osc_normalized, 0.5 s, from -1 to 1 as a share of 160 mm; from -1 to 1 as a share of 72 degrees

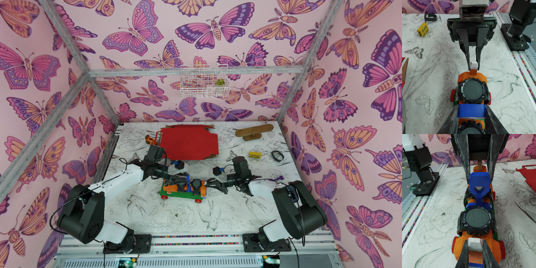R 228 -51 123, 0 95 -31, 100 -2 -6, 16. L 240 47 159, -7 -87 -48, -100 6 3, 32. Camera -107 -27 906, 63 0 -77, -1 -100 -1

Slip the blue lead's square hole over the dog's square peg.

[0.003, 0.040, -0.002, 0.003, 0.003, -0.003, 0.69, 0.000, 0.000, 0.000, 0.000, 0.000, 0.000, 1.00]
